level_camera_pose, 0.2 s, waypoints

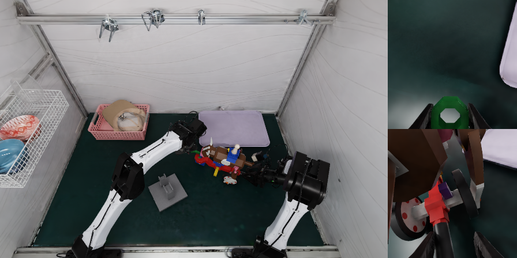R 247 861 466, -81 42 40, 55 30 78, 50. L -49 820 580, -12 88 47, 96 -2 29, 40. Camera 900, 0 76 65, 100 0 0
R562715367419542540555530578050 L488705395488588547596498529040

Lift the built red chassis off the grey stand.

R566711359432544558573544553050 L486704396487586548595498530036
